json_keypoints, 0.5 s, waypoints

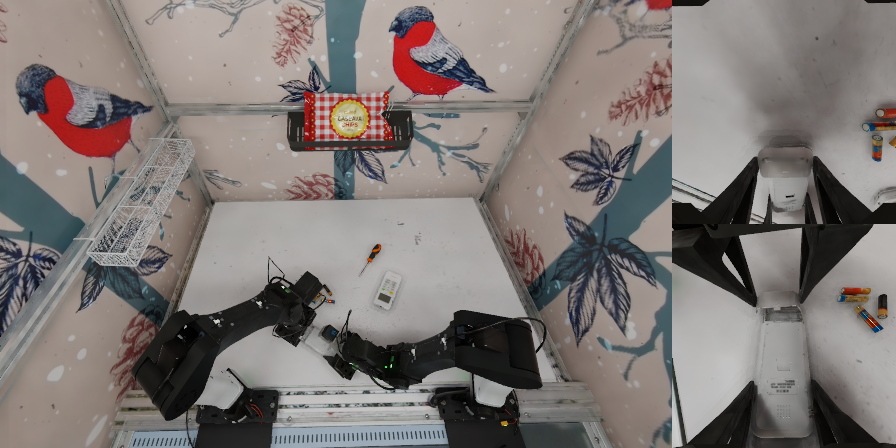R 137 65 14, 41 64 -64, 84 -53 1, 56. L 187 158 33, 9 -6 -99, 84 -53 11, 55. Camera -117 55 875, 64 -1 -77, -1 -100 0
{"right": {"points": [87.4, -11.9, 90.7, 105.2, 85.6, 13.2, 169.0, 45.2, 13.9]}, "left": {"points": [176.2, 165.0, 152.2, 218.2, 138.0, 36.8, 155.4, 177.6, 28.9]}}

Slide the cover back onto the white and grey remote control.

{"right": {"points": [87.5, -11.1, 91.2, 112.2, 81.6, 13.1, 162.8, 49.2, 13.7]}, "left": {"points": [178.3, 164.3, 145.4, 216.7, 139.4, 29.9, 162.8, 173.6, 22.5]}}
